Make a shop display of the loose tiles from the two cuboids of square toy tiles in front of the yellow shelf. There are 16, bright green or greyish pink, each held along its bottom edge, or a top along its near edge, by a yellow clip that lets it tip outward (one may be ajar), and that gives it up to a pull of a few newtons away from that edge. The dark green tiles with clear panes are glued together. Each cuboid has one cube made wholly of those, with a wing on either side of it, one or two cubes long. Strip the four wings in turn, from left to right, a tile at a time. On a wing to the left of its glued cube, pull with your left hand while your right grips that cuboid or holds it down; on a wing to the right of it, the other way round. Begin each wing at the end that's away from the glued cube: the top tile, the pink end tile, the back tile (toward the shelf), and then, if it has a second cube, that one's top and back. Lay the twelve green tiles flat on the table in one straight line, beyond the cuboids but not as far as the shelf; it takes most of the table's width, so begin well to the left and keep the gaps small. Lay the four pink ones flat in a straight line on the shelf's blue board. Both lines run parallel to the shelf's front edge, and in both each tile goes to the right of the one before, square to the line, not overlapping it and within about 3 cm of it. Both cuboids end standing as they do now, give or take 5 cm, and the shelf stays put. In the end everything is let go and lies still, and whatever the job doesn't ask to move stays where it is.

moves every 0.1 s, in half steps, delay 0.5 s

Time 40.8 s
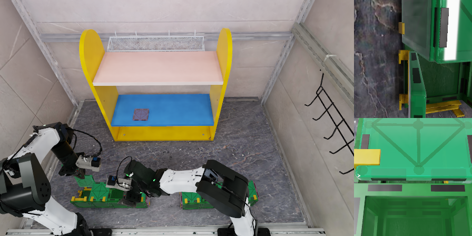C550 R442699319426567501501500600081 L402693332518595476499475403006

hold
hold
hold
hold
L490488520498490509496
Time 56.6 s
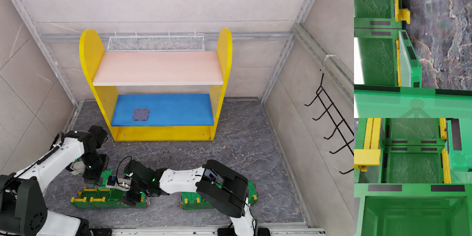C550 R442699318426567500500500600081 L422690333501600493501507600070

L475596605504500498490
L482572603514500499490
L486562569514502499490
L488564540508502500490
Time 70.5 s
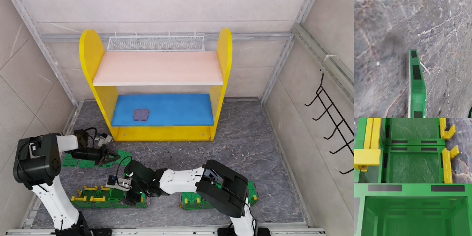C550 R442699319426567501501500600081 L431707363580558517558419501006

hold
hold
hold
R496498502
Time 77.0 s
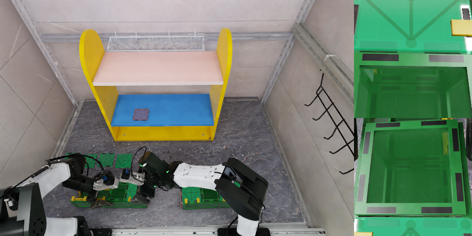C550 R456695320429570494500509600092 L438699318573569498500498400093

hold
R500500500500500500467 L499500499500500500476
R500500500500500500467 L499500499500500500476
R500500500500500500482 L499500499499500501487
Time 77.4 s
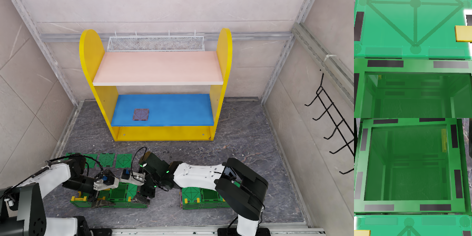C550 R456695320429570494501509600092 L439699319574567500500499400093

R499498501500500500490 L500500497499500501489
R499500501500500500490 L500500497499500501489
R499500501500500500490 L499500499499500501489
R500500500
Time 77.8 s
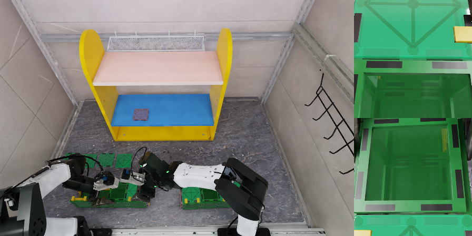C550 R456695320429570494501509600077 L439699319574567500500500400082

R500500497
L496506496499500504490
L493512496499502507490
R501500511504504498490 L488520484494504513490
R503502524508508497490 L484530472490506518490
R505500537511510497490 L477538469487508523490
R504500547514512499490 L471546463486510528490
R500496554516512501490 L471546463486510528490
R499492564516512501490 L473544465487508526490
R498488568514510502490 L473544465487508526490
R496486567511506502490 L473544465487508526490
R494484543503498503490 L480532471488506519490
R494486524497492500490 L488522481492504512490
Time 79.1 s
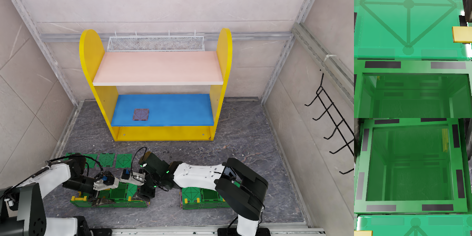C550 R456695320429570495501508600070 L439699319574567500500500400081

R498486509490488499490 L495510490495502506490
R498484496487486499490 L500500500500500500490
R500486492490488499490
R501486490493490502490
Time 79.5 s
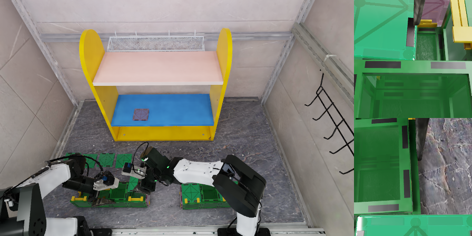C550 R456696329429570502506504600070 L439699319574567500500500400081

R500486492496492502490
R498486496497494503490
R497486497497494503490
R497484497497494503490
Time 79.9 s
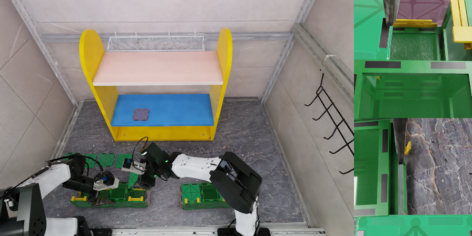C550 R456695332430571499504506600070 L439699319574567500500500400081

R496486499497496503490
R497488500
R500494500
hold
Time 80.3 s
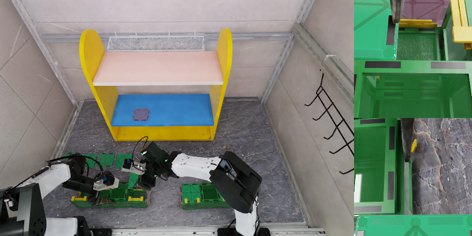C550 R456695331430572496502507600070 L439699319574567500500500400081

hold
hold
R499496501
R499464504503498503490
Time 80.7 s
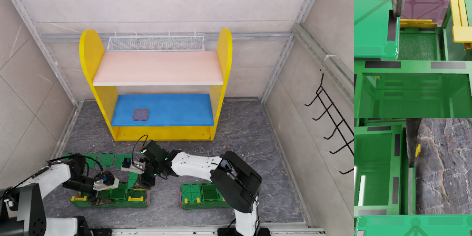C550 R456694331430571494501509600070 L439699319574567500500500400081

R500432508503498506490
R492438541509496508490
R488454567513494509490
R489502598512494505490
R492556617508494497490
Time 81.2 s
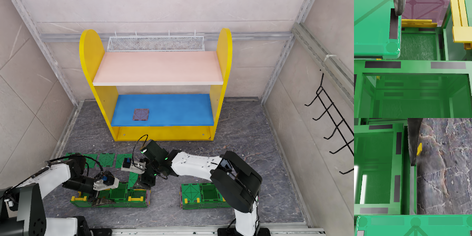C550 R456694330430571493500509600070 L439699319574567500500500400081

R503602613501496490490
R512614606499496489490
R507594585501498496490
R497572572504500501490
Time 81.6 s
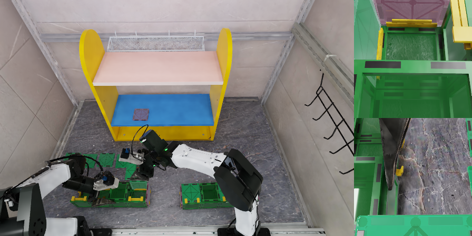C550 R454684339426567497499504600070 L439699319574567500500500400081

R489564536503498503490
R481564512501496501490
R483558495
R484550491500496500490
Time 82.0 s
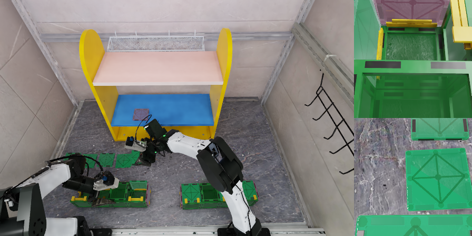C550 R454696358428570498500503600070 L439699319574567500500500400081

R487528494
R490516493
R491510492
R492510490
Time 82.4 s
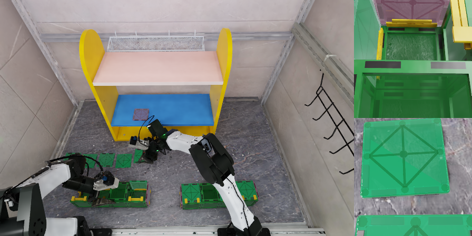C550 R454710367430571498501503600070 L439699319574567500500500400081

R492512490
R492512490
R494512489
R497512489
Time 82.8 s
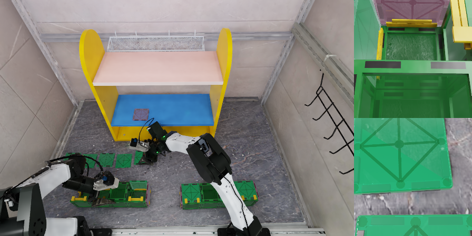C550 R454713367430571498501503600070 L439699319574567500500500400081

R500510492
R504508496
R506508497
R506506497
